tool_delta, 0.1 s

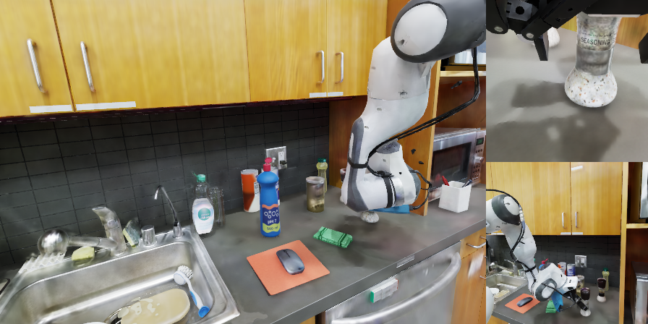R 444 383 820, 22 78 59, 93 1 -36, 87. Camera 441, -2 21 98, 100 8 0

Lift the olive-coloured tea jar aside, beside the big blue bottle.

R487506455502497497499
